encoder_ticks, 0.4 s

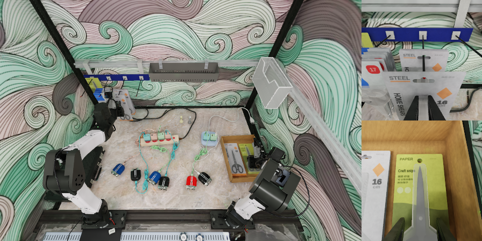R joints -42 92 39 -5 -24 -36, 304 -481 32, 63 -1 -78, 2 -100 3, 42. L joints -1 98 67 23 -1 0, 538 300 267, 99 1 -17, 1 -100 0, 12. Camera -108 -69 883, 64 1 -77, 0 -100 -1
1572,3097,2493,1987,1777,1637,42,2033,3166,2805,2306,2032,2049,12

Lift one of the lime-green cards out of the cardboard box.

1574,3097,2489,2001,1769,1631,41,2033,3166,2805,2306,2032,2049,6
